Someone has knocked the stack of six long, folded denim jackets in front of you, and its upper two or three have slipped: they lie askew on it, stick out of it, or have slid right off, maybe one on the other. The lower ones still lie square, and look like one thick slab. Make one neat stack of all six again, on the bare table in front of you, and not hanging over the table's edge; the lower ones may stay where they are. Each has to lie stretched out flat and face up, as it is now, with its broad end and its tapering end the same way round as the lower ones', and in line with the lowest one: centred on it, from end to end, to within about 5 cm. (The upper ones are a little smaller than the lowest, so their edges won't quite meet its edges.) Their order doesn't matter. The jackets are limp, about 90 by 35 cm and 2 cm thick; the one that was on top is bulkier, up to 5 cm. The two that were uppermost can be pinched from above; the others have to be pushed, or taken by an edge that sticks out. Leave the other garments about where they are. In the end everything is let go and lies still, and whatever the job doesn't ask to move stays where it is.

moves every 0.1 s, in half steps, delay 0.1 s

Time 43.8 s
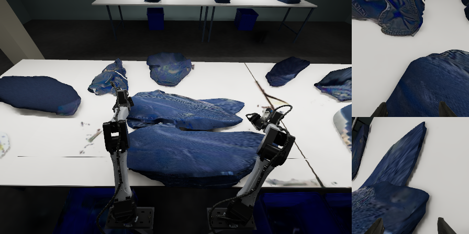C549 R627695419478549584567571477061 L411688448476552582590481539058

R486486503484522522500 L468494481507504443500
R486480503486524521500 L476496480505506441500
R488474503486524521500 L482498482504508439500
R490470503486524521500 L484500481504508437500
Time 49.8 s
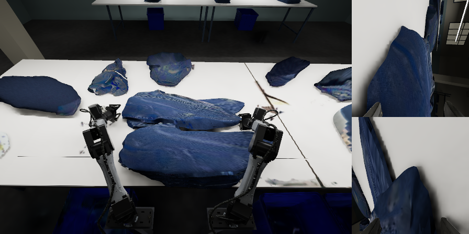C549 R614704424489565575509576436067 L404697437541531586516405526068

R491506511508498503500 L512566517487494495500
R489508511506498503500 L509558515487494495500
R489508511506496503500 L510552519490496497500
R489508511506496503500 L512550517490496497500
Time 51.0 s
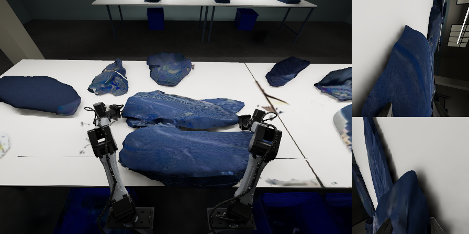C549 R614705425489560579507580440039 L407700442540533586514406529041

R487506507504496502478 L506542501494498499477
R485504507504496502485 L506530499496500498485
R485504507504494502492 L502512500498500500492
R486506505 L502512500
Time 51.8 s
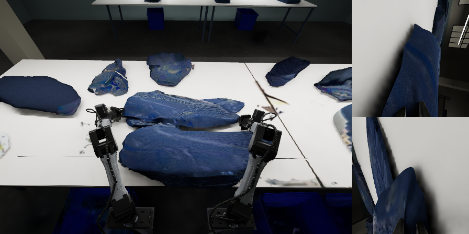C549 R614705426488559580508581442012 L408704442540534585513406531015

R492504503498498502491 L504510498496500500488
R492504501498498502491 L504512498496500498490
R492502501498498500492 L504510498496500498490
R494502501 L504510498496500498490
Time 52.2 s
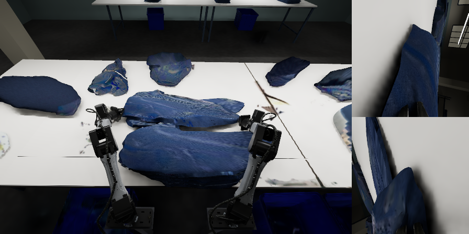C549 R614705426488559580508581442009 L408704442540533585514406531011

R494502501 L504510498
R494502501 L504510498
R494502501 L504510498
R494502501 L504510496
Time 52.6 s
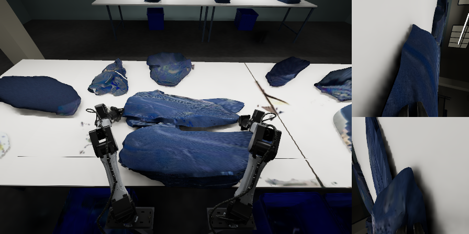C549 R614705426488559580508581442009 L408704442540534585514406531011

R494500501 L504508498
R494500501 L504508498
R496500500 L504508498
R496500500 L504508498
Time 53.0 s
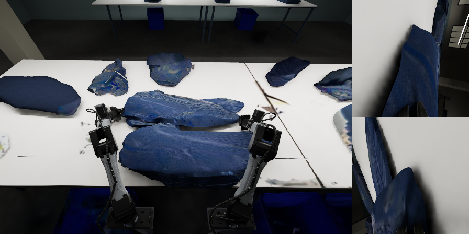C549 R614705426487559580508581441009 L408704442540534585513406531010

R496500500 L504508498
R496502500 L504508498
R496502500 L504506498
R496500500 L504506498
R496500500 L504506498
L502504498
L502504498
L502504498
L502504498
L502504498
L502504498
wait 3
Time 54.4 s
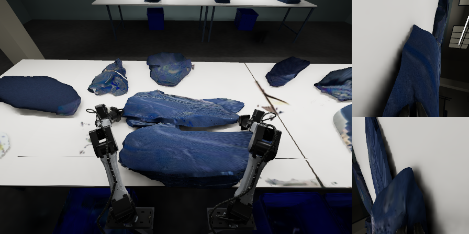C549 R614705426488559579508580441009 L407705442539534585513406531010

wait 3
R498498498 L500496498498500502492
R500494496498500496492 L502494498496500504492
R499482494497500492492 L502482496495500511492
R501468494497502486492 L501470494493500513492
R499444492494502480492 L503442494494502519492
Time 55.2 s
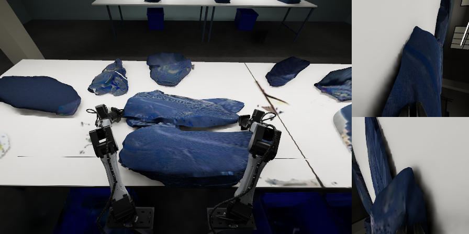C549 R614706426488560579509580441009 L407706442538536585515407533010

R499420490494502476492 L505418493494502521492
R497396488496500474492 L514388495498506522492
R495376488498500476492 L524352500506512522500
R501390492502502482492 L525346512516512519500
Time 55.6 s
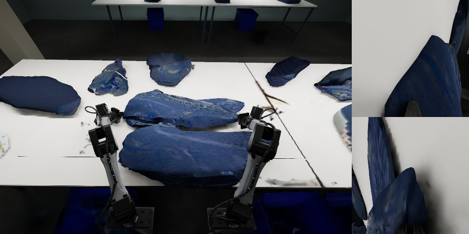C549 R612701425494565576518575437009 L406709438531551580521414546000

R508404495507502487492 L522348520523514514500
R510420499509502493492 L519352526531512511500
R512432499510502497492 L513354529535512509500
R512430501512502497492 L509356529535510507500
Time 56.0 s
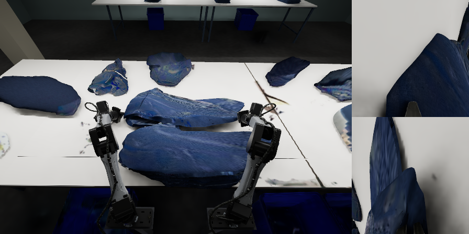C549 R611697425497568574522572434009 L408707437530557576525418552000

R512428503512502497492 L509356529535510507500
R512430503514502497492 L507360529535510507500
R511406505513500491492 L505338528536508515500
R510394503509500485492 L500334522532506521500
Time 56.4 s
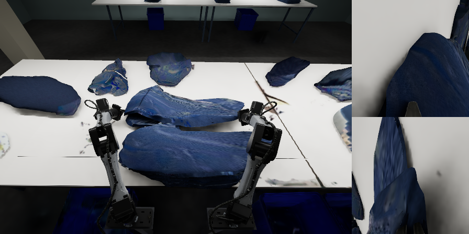C549 R610692424497567574523573436009 L410699438532553578528416546000

R512388499504500482492 L499344514526502526500
R516388495502500478492 L497368506521498526500
R525392488500502476492 L491396495514492525500
R533398483498504476492 L485412491510488523500
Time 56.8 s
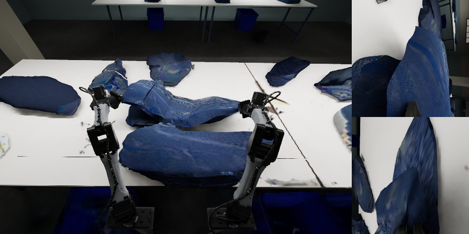C549 R606673426498563577529574440009 L413670441532542585539413529000

R538400478498502478492 L482426480502484520500
R540398476498502480492 L477438472496482518500
R552396471502502484492 L470448457487478513500
R559398466505504486492 L467456445481476510500
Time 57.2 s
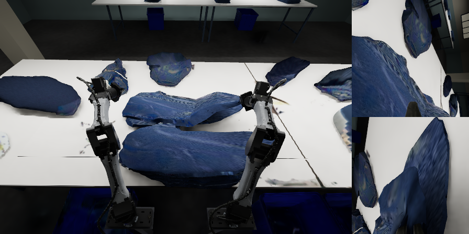C549 R603657426498564577538572441009 L419652439531539587546414522000

R571416463505506489492 L466464441478476506500
R579426463505508491492 L469472443478476506500
R584438470509512489492 L464484461484478505500
R585448482511514489492 L458498478489478507500
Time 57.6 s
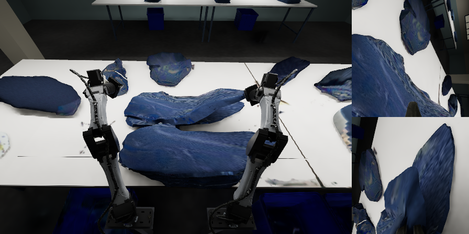C549 R604644422496563578542572444009 L422639430529543586546416527000

R575468489509516491492 L451516493491480507500
R568472494509514491492 L448532501488480505500
R566480498509516491492 L448536503490480505500
R566482498507516491492 L446534507491480507500
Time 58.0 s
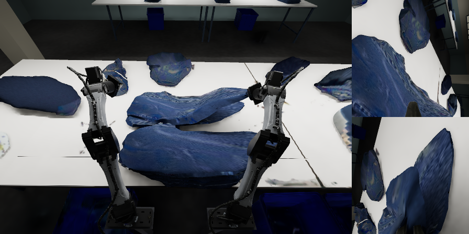C549 R606641420496562578543572445009 L424635427528544585546416528000

R566482500509516491492 L446538507491480507500
R566482500509516491492 L446538507491480507500
R562488502507516491492 L453540508492482505500
R551488505507514491492 L463538510492486503500
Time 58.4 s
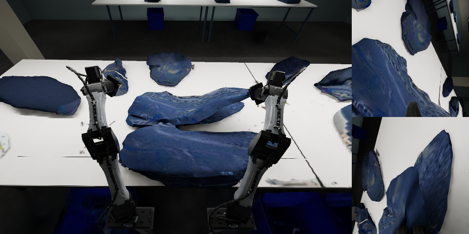C549 R608640419497562579542572445009 L422635427525545586547417530000

R535488509507510493492 L471536509494490501500
R521492512505508493492 L477530508496494500500
R513498511504506496492 L487526507
R509500509 L497516506
